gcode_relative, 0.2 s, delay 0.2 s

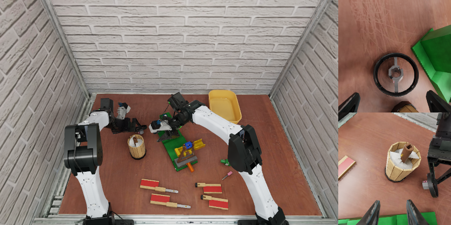R 357 119 135, -18 72 -67, 91 38 16, 40. L 447 256 67, 33 -52 -79, -22 -86 47, 92. Camera -131 70 901, 63 0 -77, 0 -100 0

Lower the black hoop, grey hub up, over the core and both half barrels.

T1 G91 G1 X0.0 Y0.0 Z0.0 A0.0 B0.0 C0.0 S41.8
T2 G91 G1 X1.9 Y-3.0 Z-4.8 A0.0 B0.0 C0.0 S92.0
